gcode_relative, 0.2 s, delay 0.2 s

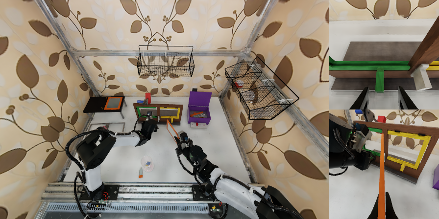R 259 -121 148, 84 50 -20, 52 -86 1, 4. L 426 50 69, 87 -4 -49, -5 -100 -1, 40. Camera -55 -54 801, 63 0 -78, 0 -100 0

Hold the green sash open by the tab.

T1 G91 G1 X-0.6 Y-0.2 Z-0.1 A0.0 B0.2 C0.0 S0.0
T2 G91 G1 X2.9 Y0.1 Z-1.7 A0.0 B0.0 C0.0 S39.5
